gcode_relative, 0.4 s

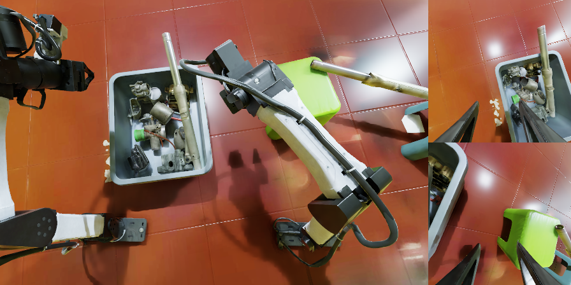R 389 -87 223, 50 -9 -86, 47 -81 35, 56. L 391 333 299, 53 -4 -85, -9 -100 -1, 63. Camera 90 -24 784, 26 2 -97, 2 -100 -2

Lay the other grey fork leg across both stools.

T1 G91 G1 X-19.6 Y98.0 Z-23.8 A6.0 B-3.1 C-2.8 S54.4
T2 G91 G1 X0.0 Y0.0 Z0.0 A0.0 B0.0 C0.0 S63.9
